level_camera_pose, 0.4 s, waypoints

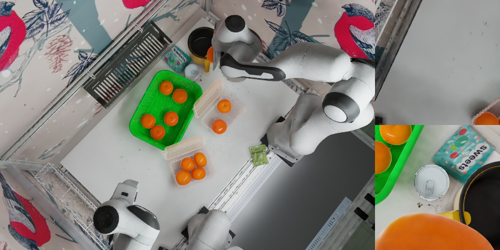R 130 1220 554, -15 99 6, 4 -6 100, 63. L -203 1071 -94, 0 100 1, 29 -1 96, 0. Camera 1523, 1 98 19, 100 -1 0
R532805388485599506504494600063 L449768226500600501529499596000

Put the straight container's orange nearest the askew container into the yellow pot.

R522834425486599498486501599059 L449768226500600501530499596000
